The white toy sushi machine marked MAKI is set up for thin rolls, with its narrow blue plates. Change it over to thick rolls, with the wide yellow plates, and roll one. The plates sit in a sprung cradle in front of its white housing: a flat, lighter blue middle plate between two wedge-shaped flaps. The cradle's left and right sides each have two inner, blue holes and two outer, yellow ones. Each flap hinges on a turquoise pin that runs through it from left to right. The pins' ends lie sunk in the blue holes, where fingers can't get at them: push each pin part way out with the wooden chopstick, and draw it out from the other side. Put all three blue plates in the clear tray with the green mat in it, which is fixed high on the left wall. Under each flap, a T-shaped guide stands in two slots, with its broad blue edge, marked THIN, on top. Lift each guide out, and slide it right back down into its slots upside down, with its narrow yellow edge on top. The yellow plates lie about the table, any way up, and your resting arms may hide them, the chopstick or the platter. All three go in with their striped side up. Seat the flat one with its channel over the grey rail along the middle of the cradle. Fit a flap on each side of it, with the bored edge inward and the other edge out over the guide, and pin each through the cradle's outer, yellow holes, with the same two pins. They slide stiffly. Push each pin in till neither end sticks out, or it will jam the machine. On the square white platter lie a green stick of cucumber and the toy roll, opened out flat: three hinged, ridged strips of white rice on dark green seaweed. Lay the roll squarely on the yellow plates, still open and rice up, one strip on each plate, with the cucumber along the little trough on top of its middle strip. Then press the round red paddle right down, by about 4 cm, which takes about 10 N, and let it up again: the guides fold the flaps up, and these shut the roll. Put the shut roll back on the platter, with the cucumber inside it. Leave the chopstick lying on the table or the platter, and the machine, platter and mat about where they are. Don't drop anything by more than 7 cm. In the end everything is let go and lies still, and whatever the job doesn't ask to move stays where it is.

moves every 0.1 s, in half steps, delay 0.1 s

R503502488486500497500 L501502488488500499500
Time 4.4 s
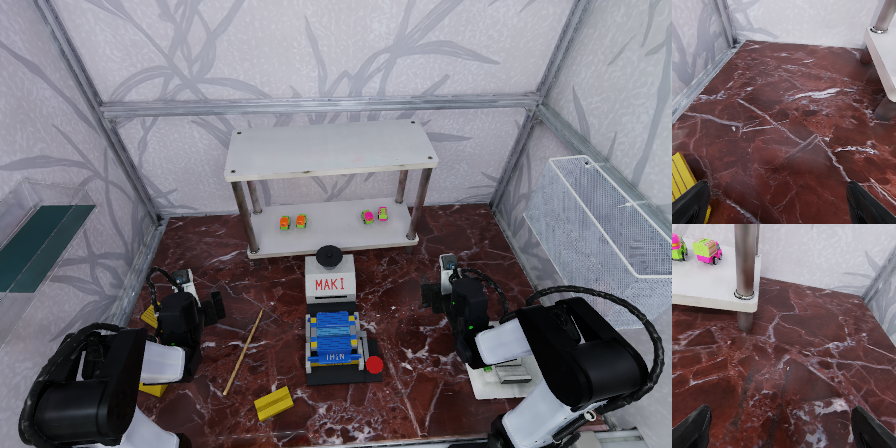C546 R569685382507536593598480501090 L411688369474541587596501528090

R504506476475500494500 L503502474474500497500
R508504451458500495500 L510500451460504496500
R509508430445502498500 L518494437450506494500
R508512387421502503500 L533492401431512489500
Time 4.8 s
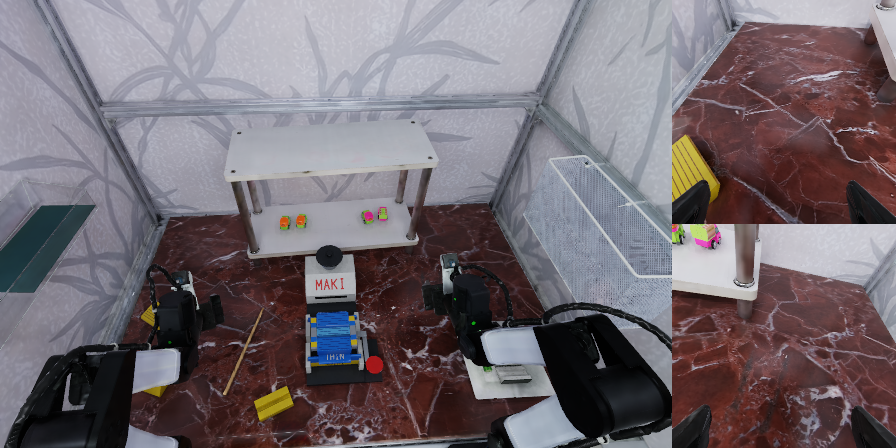C546 R570683378507545589597478503090 L412688364475551582596503527090

R510518348402502506500 L547496365411518484500
R507500324392502510500 L560472346402522481500
R505482309385500512500 L567456333397526482500
R502466321391502514500 L565446343403526484500
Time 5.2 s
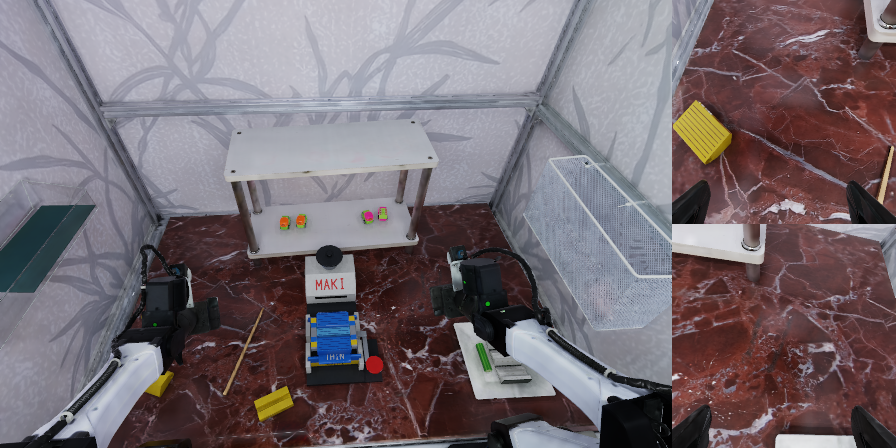C546 R570676365505570571598483510090 L417679352484574565598504519090

R501454335400502514500 L560438354411526486500
R504464361415504511500 L549450378427522488500
R505484384428504508500 L540464401436520490500
R503498414445504507500 L530480429452516492500
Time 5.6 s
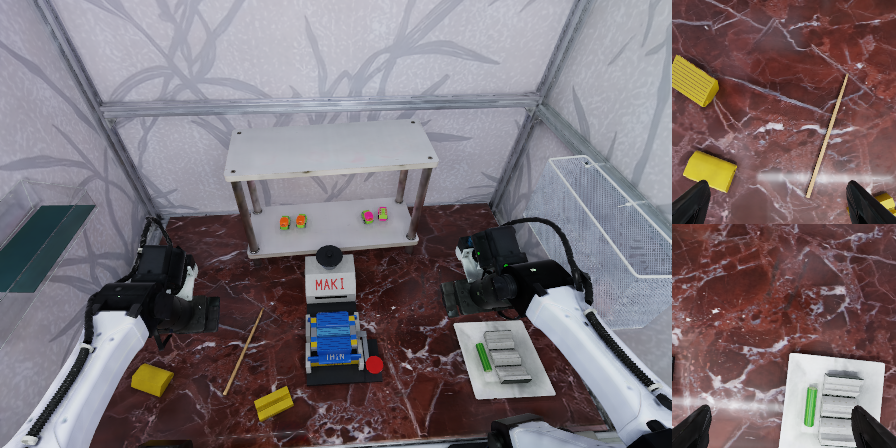C546 R570664350500591542599494514090 L425665339496592539600502507090

R500492444464502505500 L526478455468514494500
R501494463476502504500 L518484471482510498500
R501500471483502502500 L510490478488506499500
R502506476487502501500 L505494481492504500500
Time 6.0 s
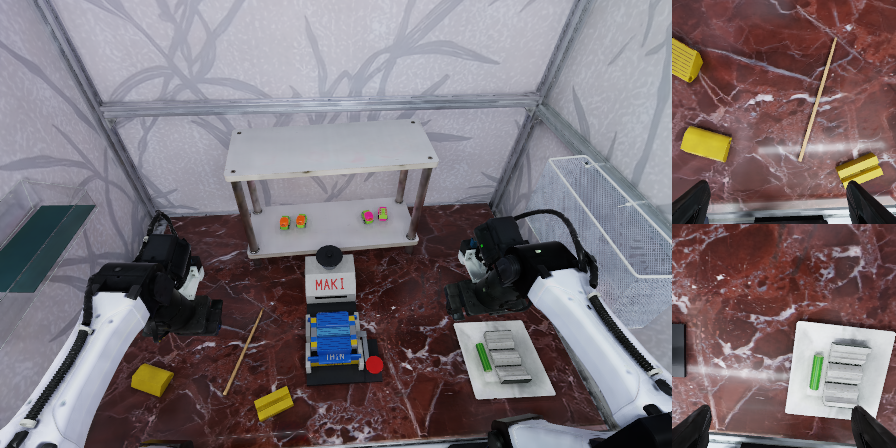C546 R570662345498596528599498514090 L428663334499597526600500502090

R501506480489502501500 L503494486494504500500
R501504482489502501500 L503492488494504499500
R501504482492502500500 L504492491
R502502486492502500500 L504494493
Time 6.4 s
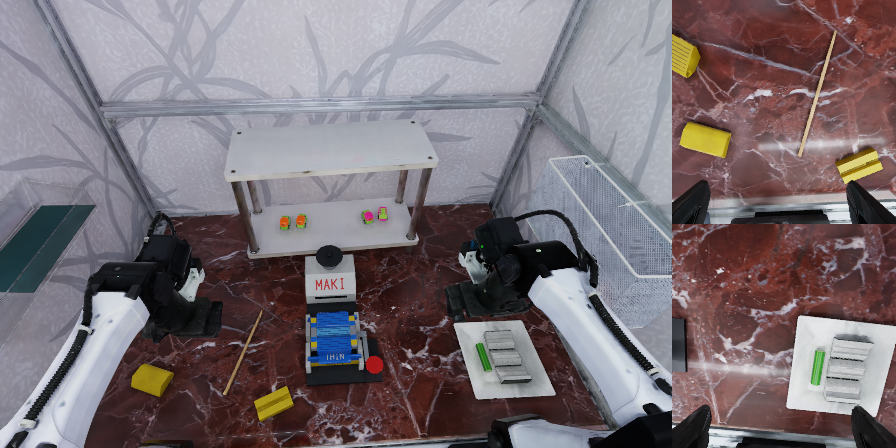C546 R570662344498597526599499514090 L429663333499597524600500501090

R500500492 L501498494
R499500496 L501500496
hold
hold
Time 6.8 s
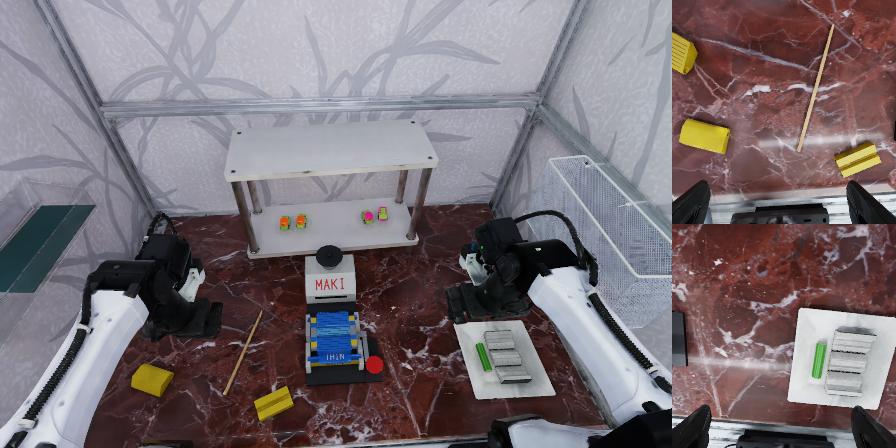C546 R570662342498597522599499513090 L429662332500597522600500500090

hold
hold
L513512538521504499489
L524524574540508498489
L545560598555514495473
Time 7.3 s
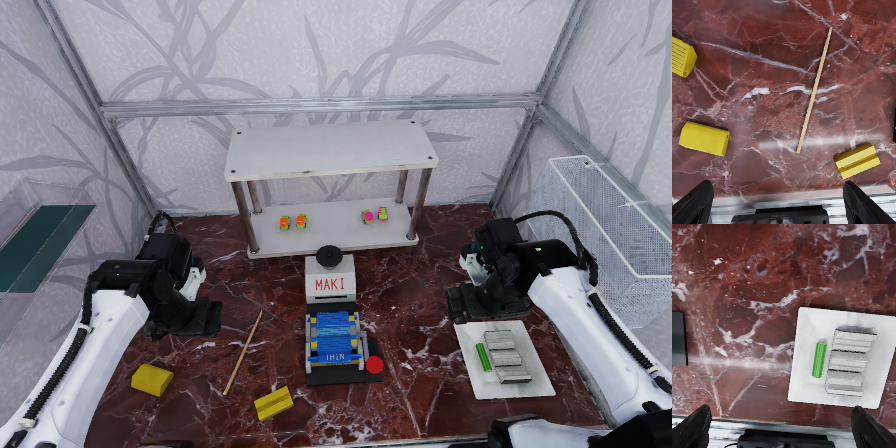C546 R570662342498597522599499513090 L430663334501597525600500498083

L555580607562518493479
L561590600562518493470
L560586598562518491481
L551574583553516493478
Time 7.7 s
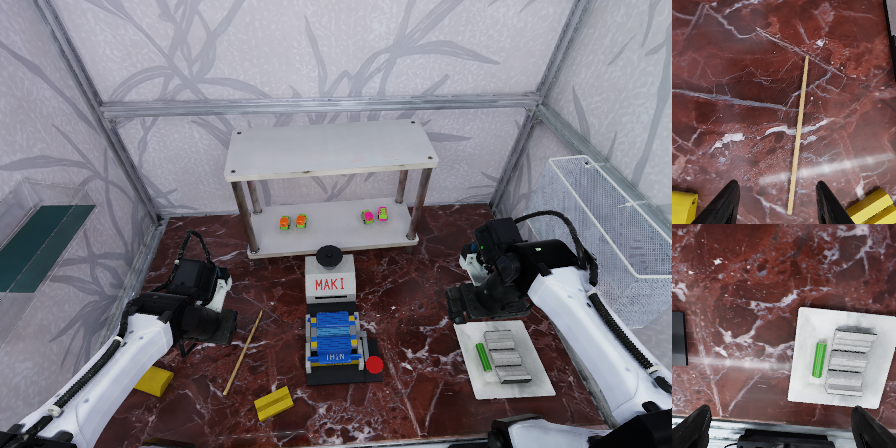C546 R570662342498597522599499513090 L438680342507591541599499486046

L542568569543514494487
L529554547530510497487
L520548526519508499494
L510524519515504500500
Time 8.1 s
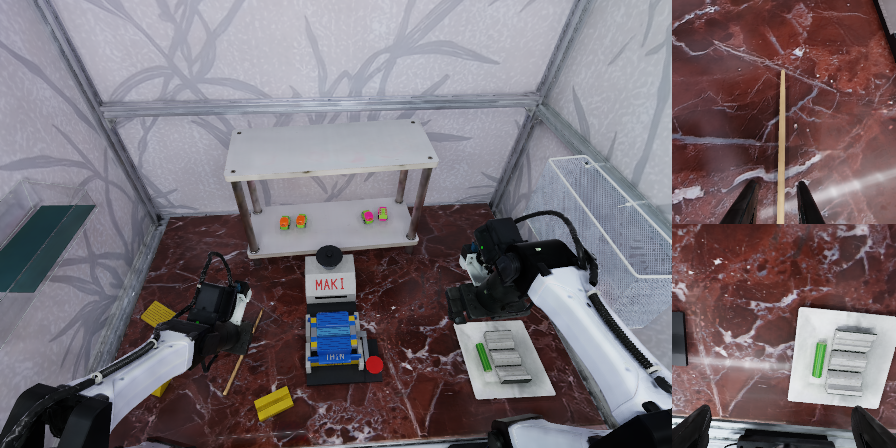C546 R570662342498597522599499513090 L444695347512586550598499478025

L504508516513502499500
L500498515513500499500
L499500510511500499500
L499502506508498500500
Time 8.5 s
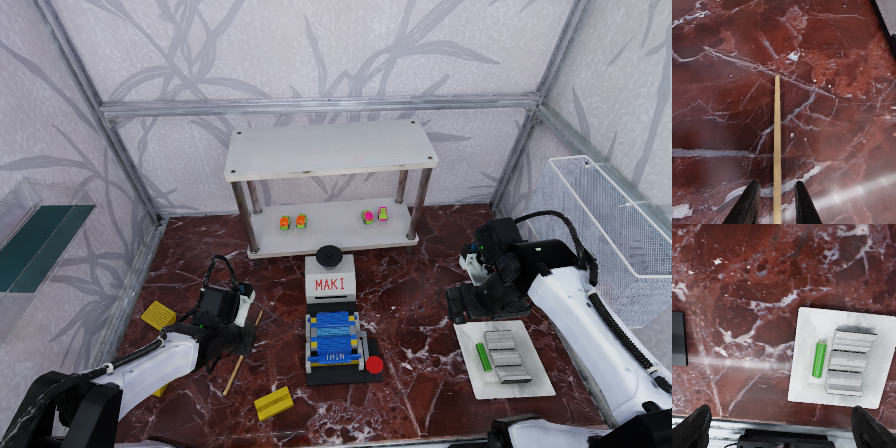C546 R570663342498597522599499513090 L445697349513584552597499477023

L497504503506498500500
L497502503
L497498503
L497498503
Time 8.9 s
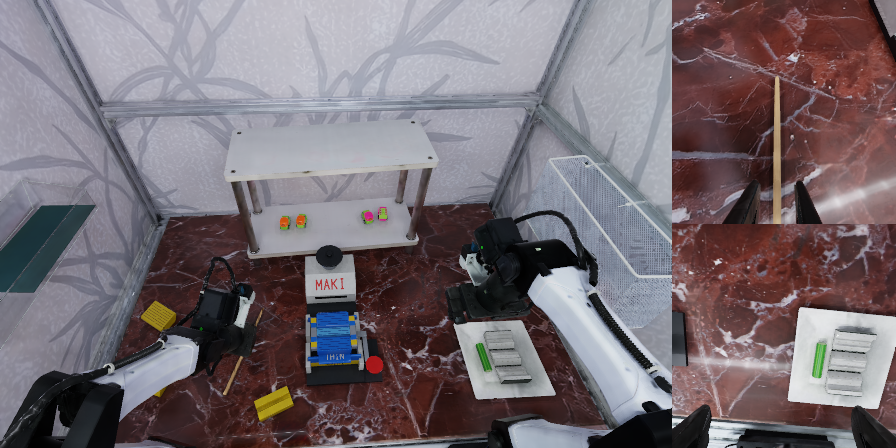C546 R570662342498597522599499513090 L445698349514583554597499477023

hold
hold
hold
hold
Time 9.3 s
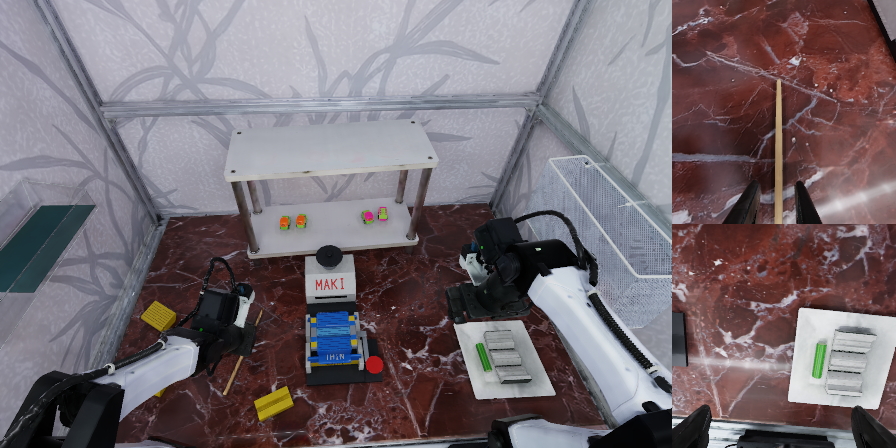C546 R570662342498597522599499513090 L445698349513583555597500477023

hold
L502506517502500499500
L506512533504500499500
L506522541
L508524541
L506508541
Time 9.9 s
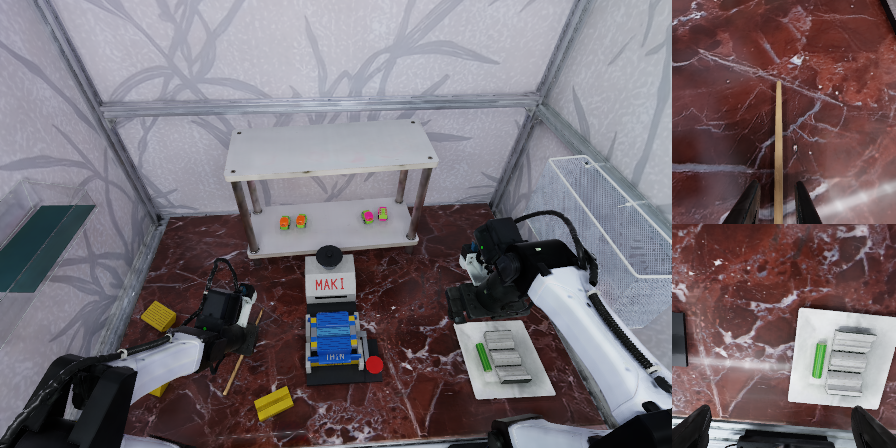C546 R570662342498597522599499513090 L445701351513583554597500477023

L507502539507500498500
L506500534507500498500
L505500530
L504502526
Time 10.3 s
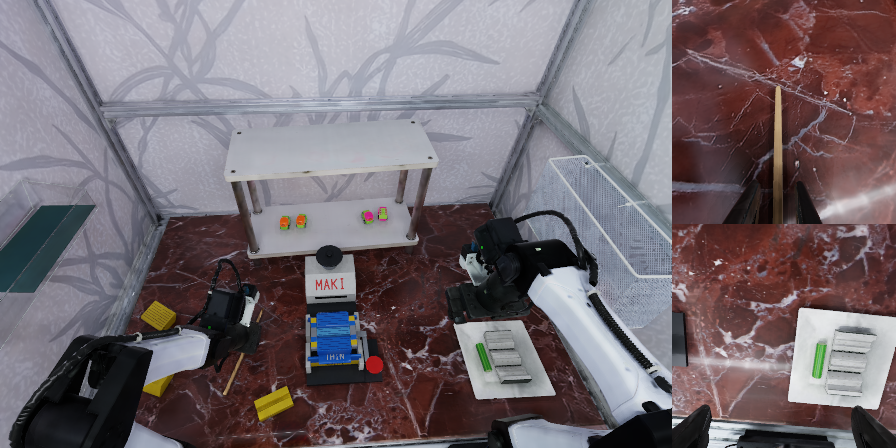C546 R570662342498597522599499513090 L446705353513583554597500477023

L504504524
L503506521
L502508517502500500500
L501512513
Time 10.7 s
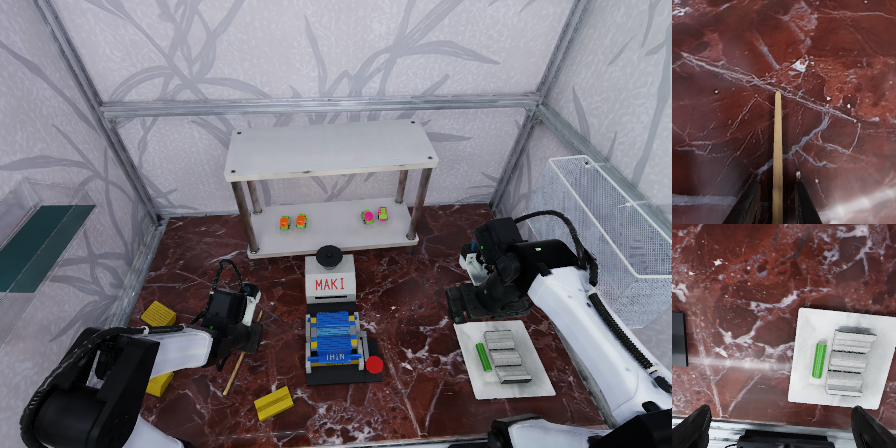C546 R570662342498597522599499513090 L446706355513583555597500477023

L499510510
L500510506
L500510500
L498510500
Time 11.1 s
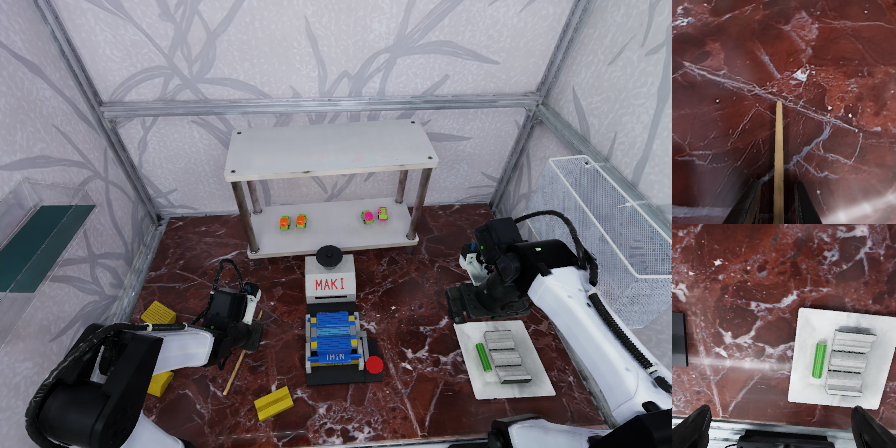C546 R570662342498597522599499513090 L446706356513582556597500477023

L498510500
L498510500
L499510498
L499510496494500500500
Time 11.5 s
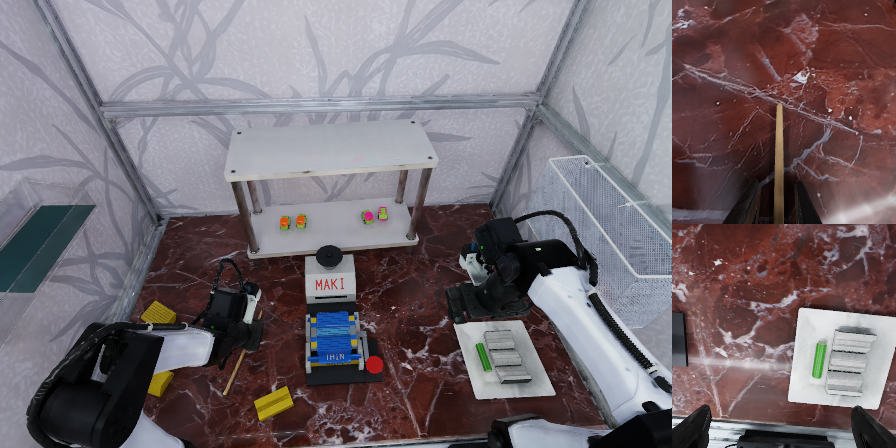C546 R570662342498597522599499513090 L447706357513581557597500477023

L499510496494500500500
L499510496494500500477
L498510493494500500477
L501510488494502500492
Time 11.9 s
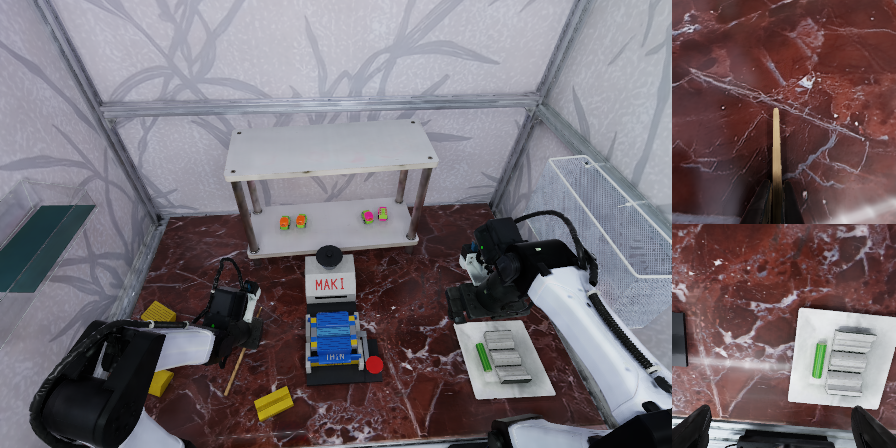C546 R570662342498597522599499513090 L446706358512581558598501478009

L503510488492502500500
L503510488494502500500
L503510488494502500500
L501510488494502500496
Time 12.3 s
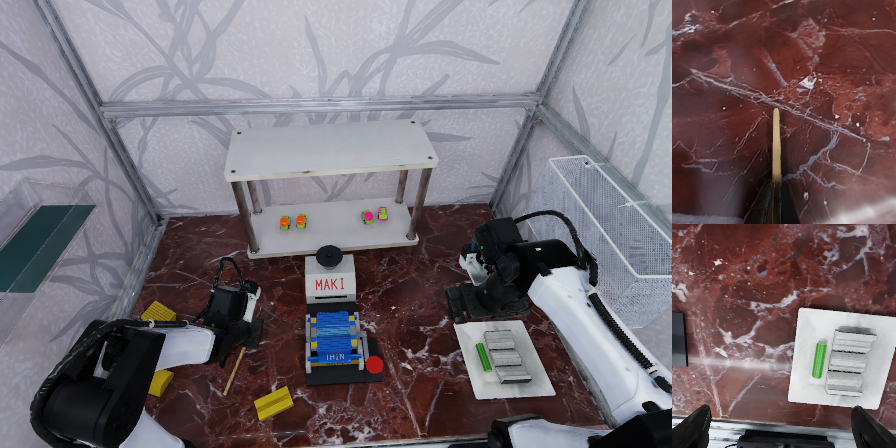C546 R570662342498597522599499513090 L446706358512581557598501478005

L501510488494502500496
L501510488494502500496
L501510488494502500496
L501510488494502500496
L501510488494502500496
L501510488494502499496
L501510488494502500496
L503510488494502500496
R481502512508482508495 L500492477489502501496
R459506523519466515495 L496476468483502502496
R431514530527444525489 L501454471487508501496
R412514531535430532491 L510436484496514499496
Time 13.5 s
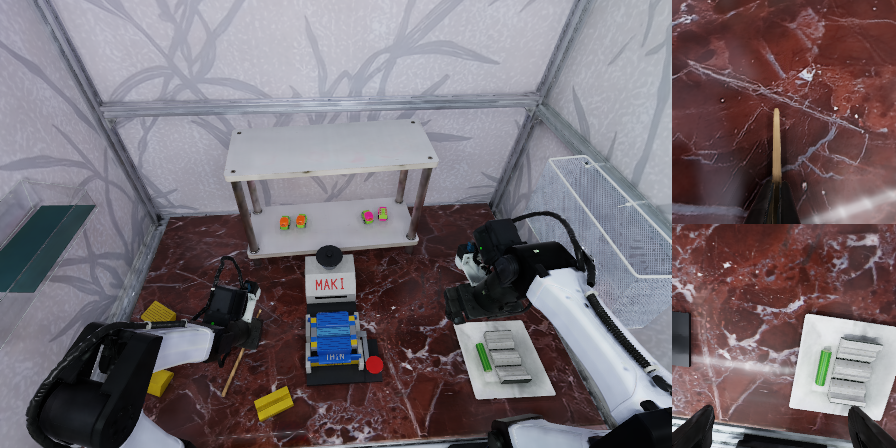C546 R568663343495597524598501517085 L446706356511583554598501478005

R397512534542418537486 L525432498507534498496
R386510533545412540490 L538434505514552495496
R384510533547410541485 L546444497514574493496
R383508530549410541490 L552448489514590493496
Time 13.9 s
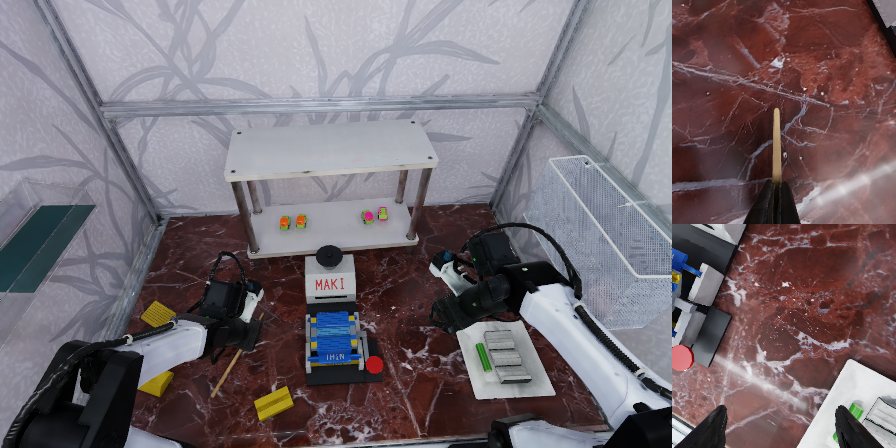C546 R555670346468590530584512553066 L448701352520586546593499463005

R384512526549410541485 L555446485515598491496
R385514522547408543490 L558446482517604490496
R388516519545410542485 L555450479515604489496
R393516516543412542490 L552458474511602488496
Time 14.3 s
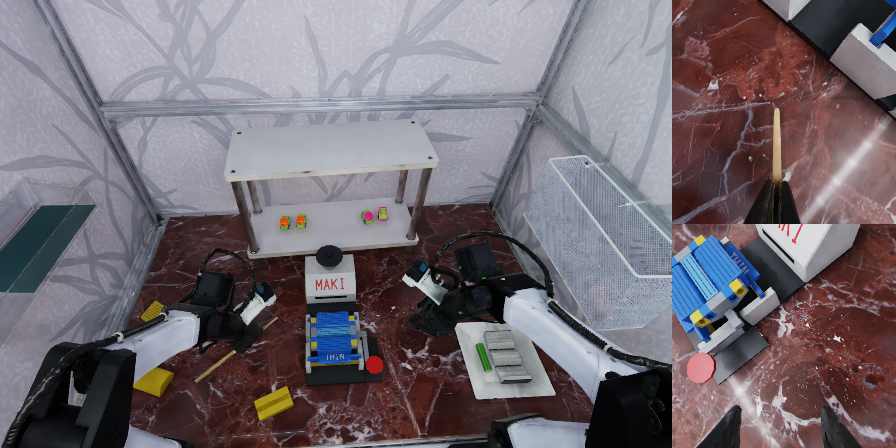C546 R542676348445579526558514580050 L453697349538585536573497431005

R403516508539420541488 L548462475511592490496
R411516502534428537492 L545462478511584490496
R425510502527440534491 L537464483509570490496
R433502504524448529494 L534468490508560492496
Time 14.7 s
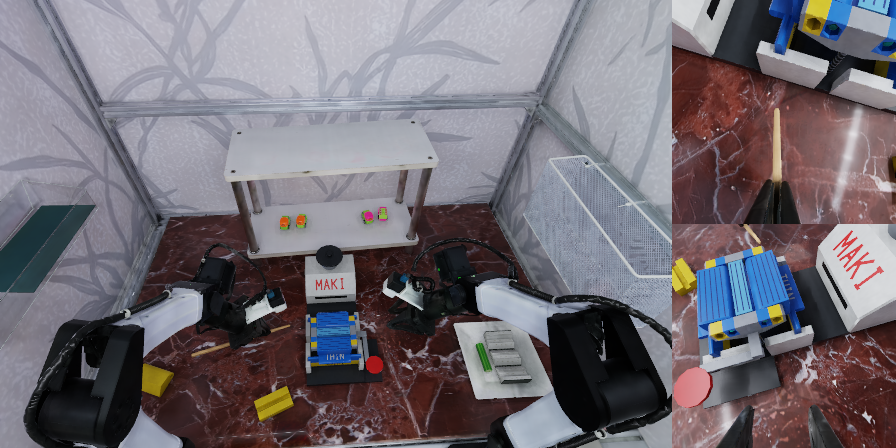C546 R528685350425566508519509598032 L459693347553584514532496405005

R448490510520462526495 L528470495506544491496
R457486506515470522500 L527472499507532489496
R469484498508480517500 L525474498507522489496
R478484497505486514500 L521476497504514491496
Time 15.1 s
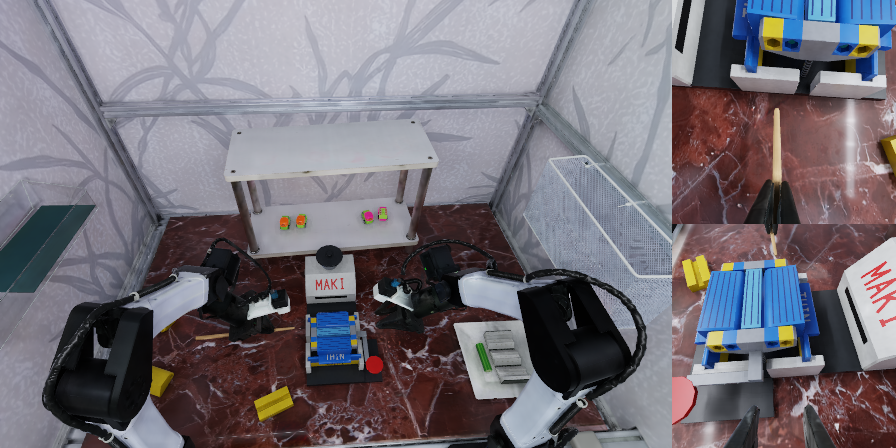C546 R522687352420559500502503600027 L461692347556583504513497401005

R483482494503490511500 L517478498504510491496
R485484494501492511500 L516478502504506491496
R487484495501492511500 L516480504506504491496
R487484495499494510500 L515478506506504491496
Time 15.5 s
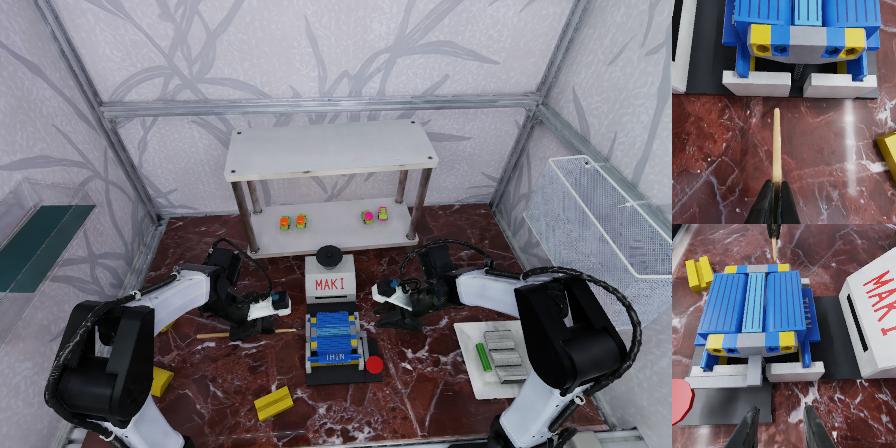C546 R521687352419558498499502600027 L461691346557582502509497400005

R489488495500494508500 L513480505506504493496
R493492496 L509482504505502495496
R497496497 L506488501
L502492500
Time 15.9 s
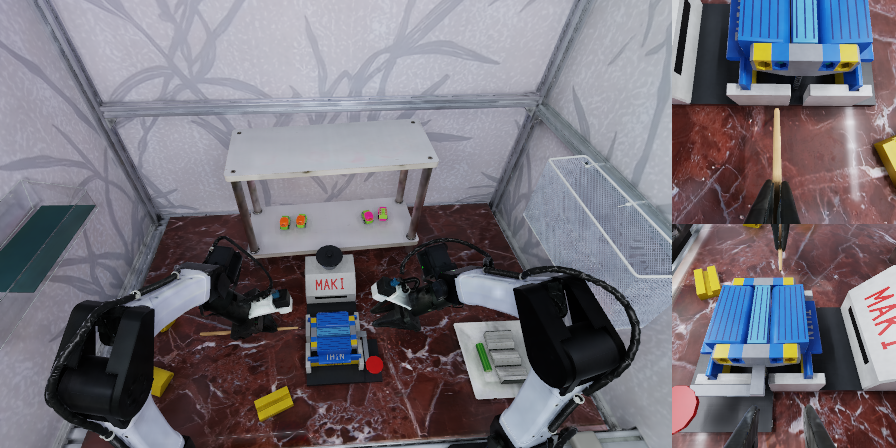C546 R520685352416555497496501600027 L463690347559581502507497400005

L500494500
L500496500
L498498500
hold
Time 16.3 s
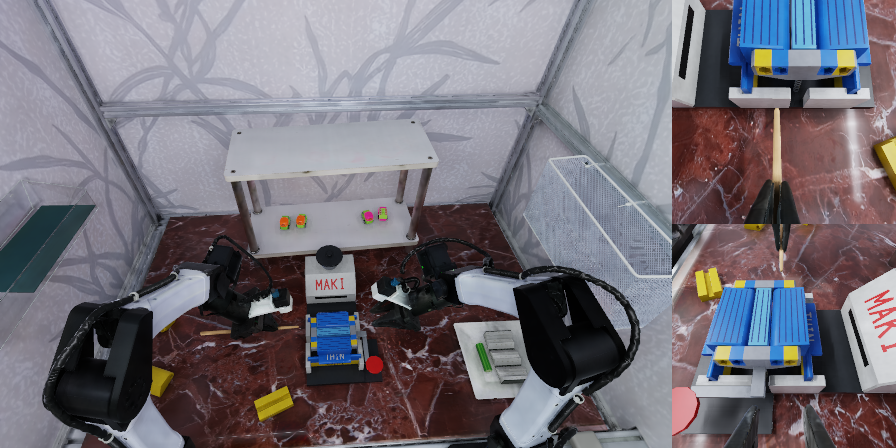C546 R519685352416554496496501600027 L463689347559580503507499400005

hold
hold
hold
hold
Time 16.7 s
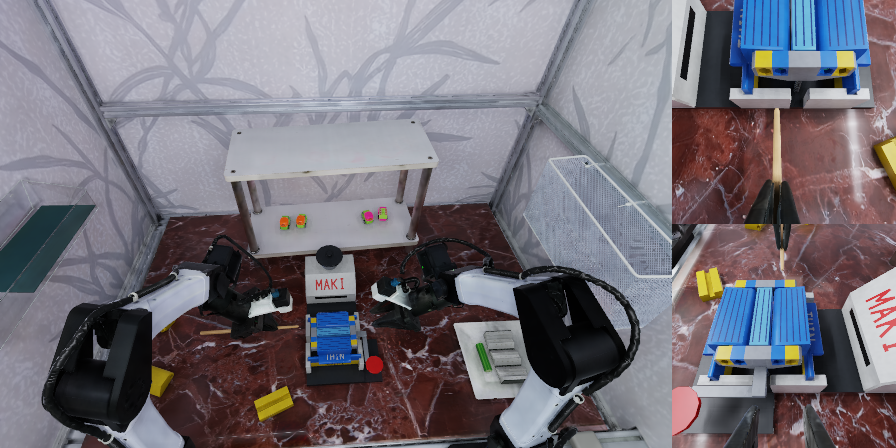C546 R519685351416554496496501600027 L463688347559580503507499400005

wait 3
L506502500
L516502502500500502496
L514502502
L516502502
L513502505
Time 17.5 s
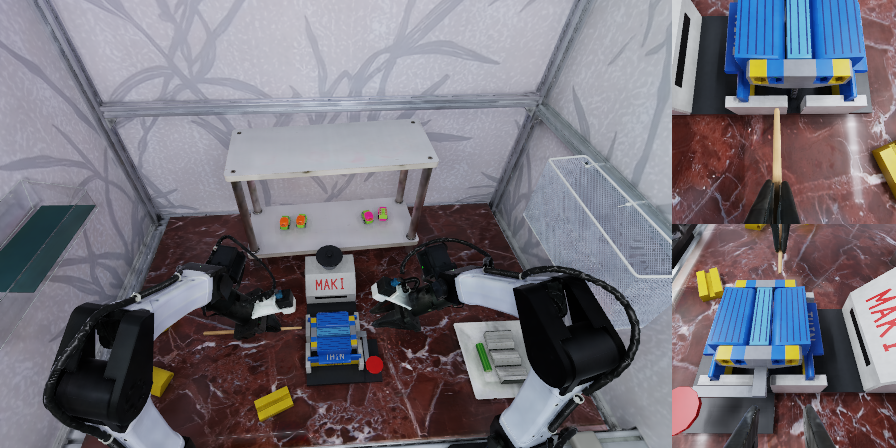C546 R519685351416554496496501600027 L465689346560580503506499400005

L513502505499498504496
L515504506500498506496
L515504508500500506496
L512504509502500507496
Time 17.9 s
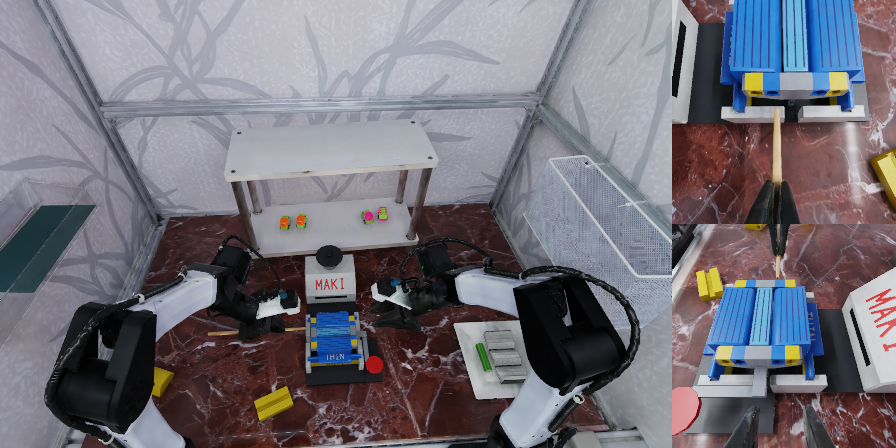C546 R519685351416554496496501600027 L468688346560580502506498400005

L505504512502498507496
L500502515502496507496
L498502514503496505496
L497502514503498505496
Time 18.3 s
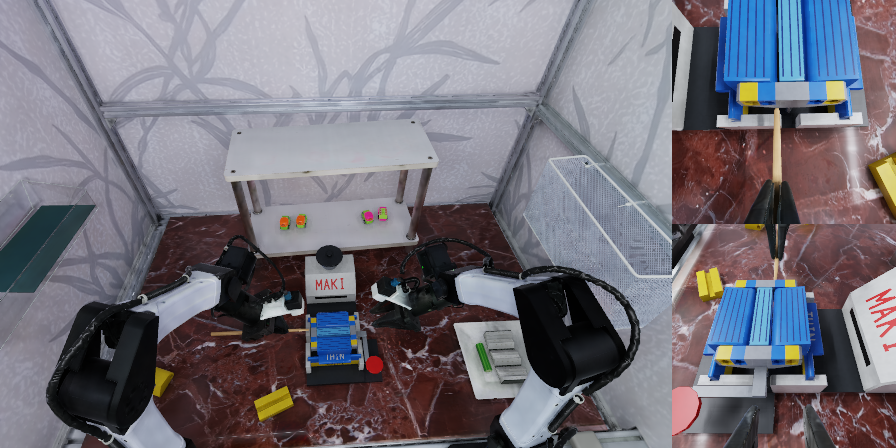C546 R519685351416554496496501600027 L469689345559581501505498400005

L497502514
L497502512
L497502512
L499500510
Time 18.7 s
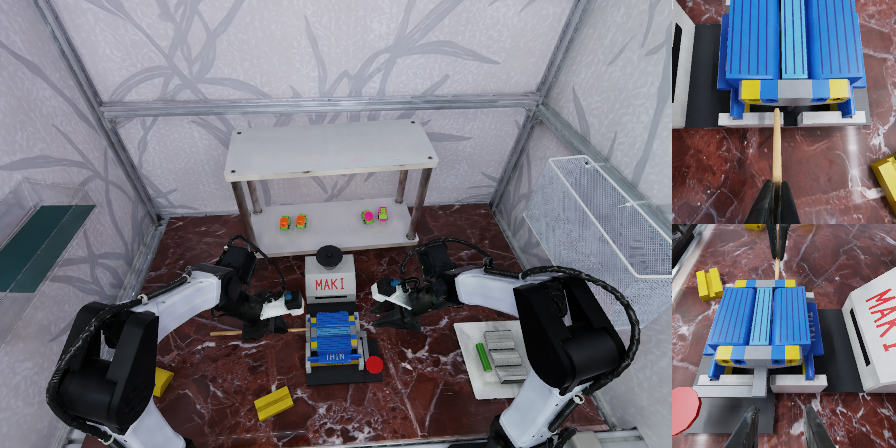C546 R519685351416554496496501600027 L469689346558581502506498400005

L500500508
L501502504
L500504500
L500506498
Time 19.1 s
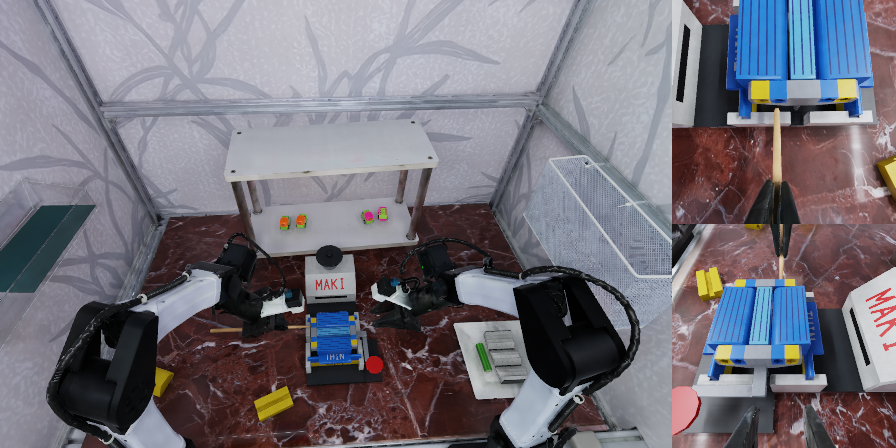C546 R520685351416555496496501600027 L469688347557582503506500400005

hold
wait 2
L504500499
L509500498
L513500499
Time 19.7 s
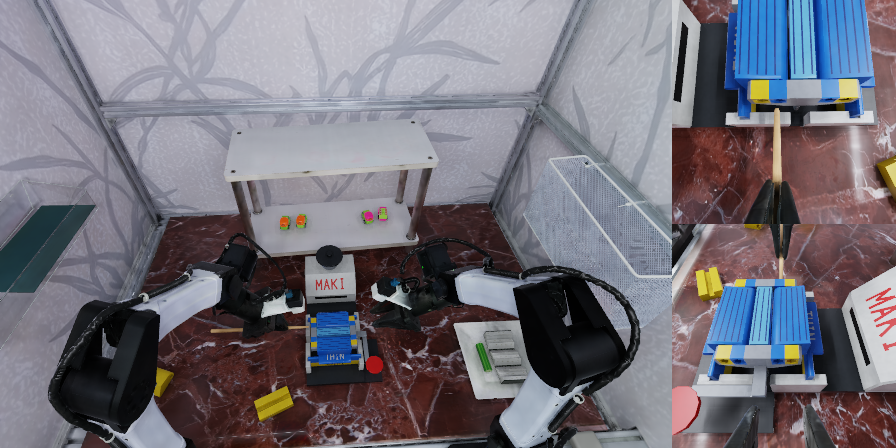C546 R520685351416555496496501600027 L469689347557582503506500400005

L515498500
L508498502
L503498503
hold
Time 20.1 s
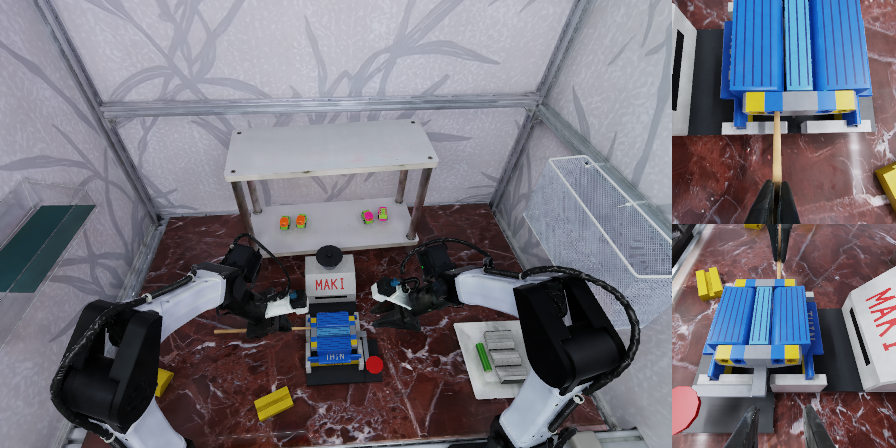C546 R520685351416555496496501600027 L471689347557582502505499400005

hold
L505500503
L511500507
L517500506
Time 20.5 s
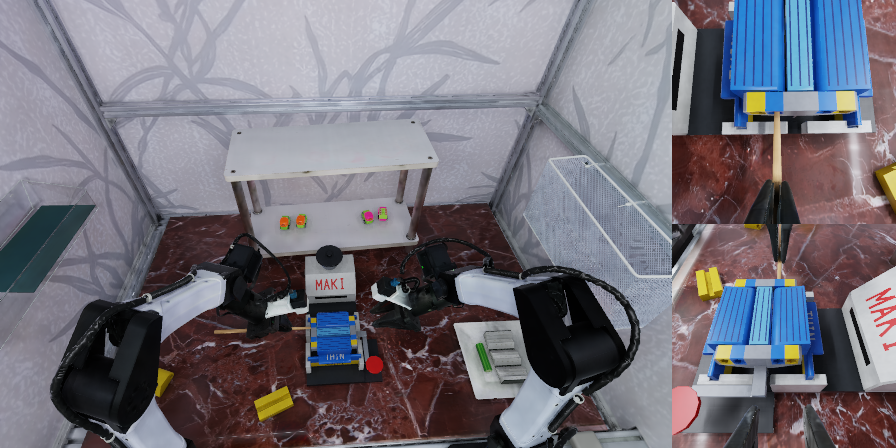C546 R520685351416555496496501600027 L471689347557582502506499400005

L521498505
L521498505
L521500505
L521500505
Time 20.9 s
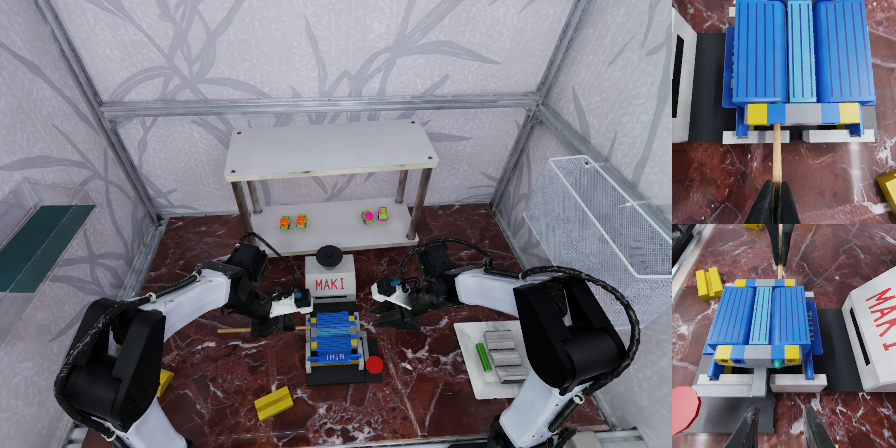C546 R520685351416555496496501600027 L473689347557582502506499400005

L519500505
L521500505
L521500505
L521500505
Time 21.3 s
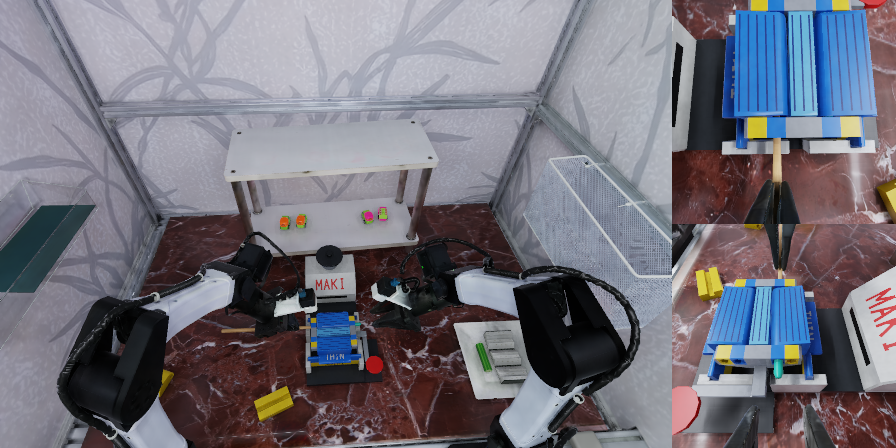C546 R520685351416555496496501600027 L476689347557582502506499400005

L521500505
L523500506
L521500505
L517500506
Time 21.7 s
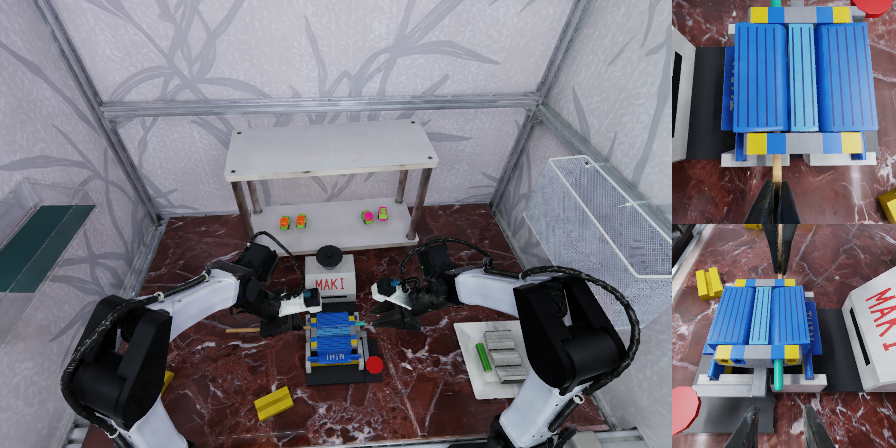C546 R520685351416555496496501600027 L478689348557582502506499400005

L509500504
L507500504
L507500504
L507500504
L507500504
L505500505
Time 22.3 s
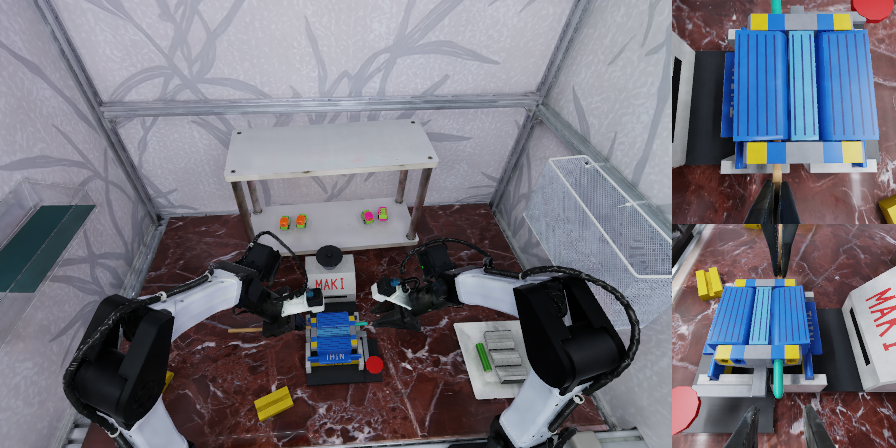C546 R520685351416555496496501600027 L480689348557582502506499400005

L503500505
L501500504
L501500504
L479500501
L460500496502504500496
L439500495
L424502489
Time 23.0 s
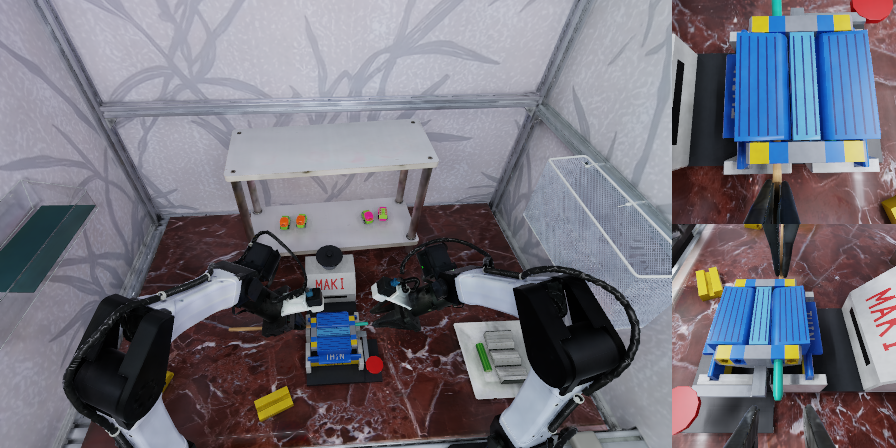C546 R520685351416555496496501600027 L479689348557582503505500400005

L425502485500500502496
L430500484501498502496
L445500472
L458500461500498506496
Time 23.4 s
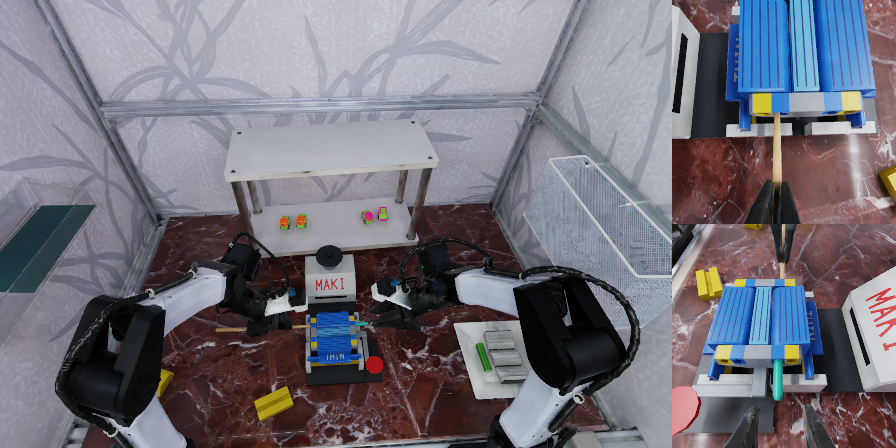C546 R520685351416555496496501600027 L470689348559581502505499400005

L473498452
L481494454
L483496463
L484496465
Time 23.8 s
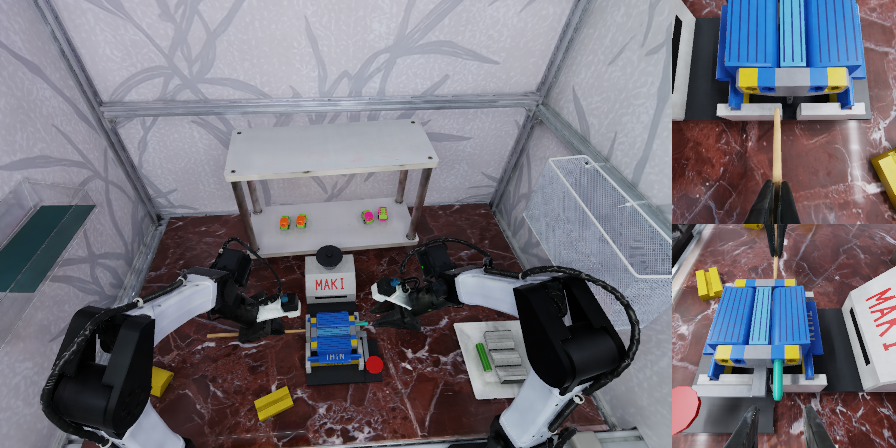C546 R520685351416555496496501600027 L467689345558581504506500400005

L485498463
L484498459
L484498459
L485498463
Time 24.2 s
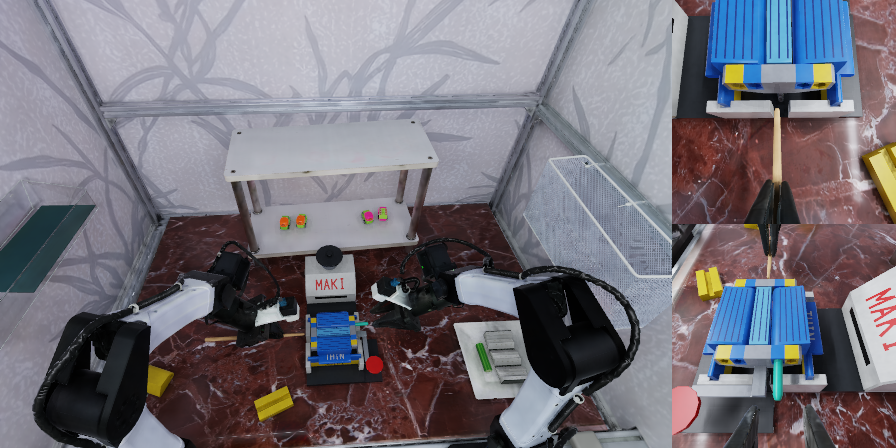C546 R520685351416555496496501600027 L467689342558581503506500400005

L487498470
L488498474
L487498476
L487498476
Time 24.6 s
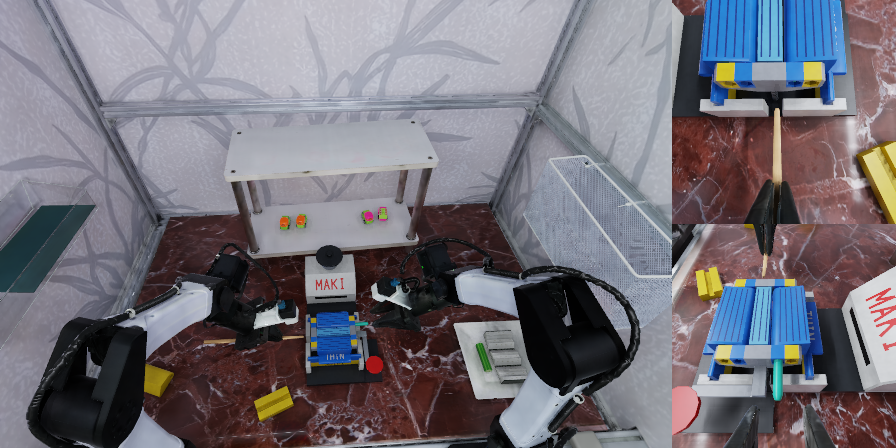C546 R520685351416555496496501600027 L466689341558581504506500400005

L487498476
L489498479
L492502483
L495504488
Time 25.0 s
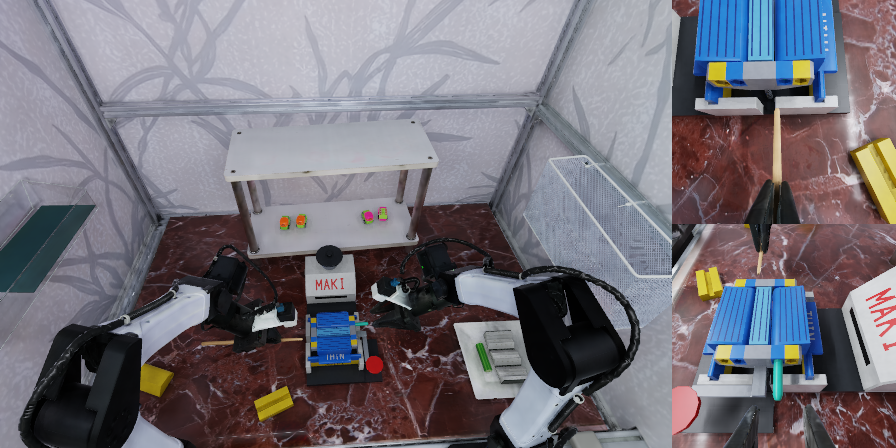C546 R520685351416555496496501600027 L466688340558581504506501400005

L496504493
L497502497
hold
hold
